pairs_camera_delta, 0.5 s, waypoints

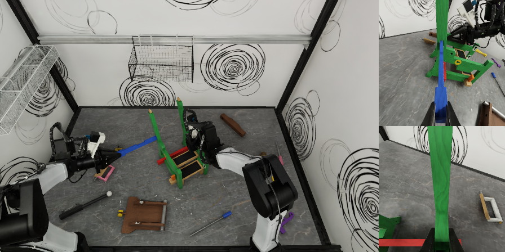R 0 39 959, -46 -26 85, 85 -40 34, 14. L -286 113 861, 86 -17 48, 50 42 -76, 14. Camera 897, 1 -64 -77

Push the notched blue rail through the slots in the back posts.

R: position x=+0 y=+0 z=+0 grip=-6 | L: position x=+11 y=-7 z=+5 rotation rx=+0.1 ry=+0.1 rz=+0.0 grip=-14
